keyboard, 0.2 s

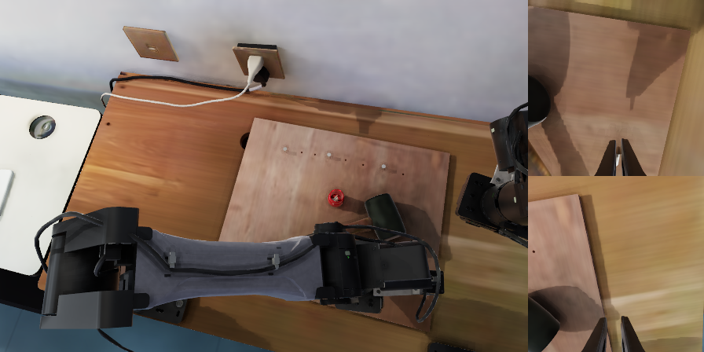R 279 614 139, 7 98 16, 92 -1 -39, 15. L 103 660 37, 30 95 -2, -10 1 -99, 6. Camera 709, -10 94 32, 99 11 0

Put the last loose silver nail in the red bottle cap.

R> x1 L> a12 r18 w23 l6 x6
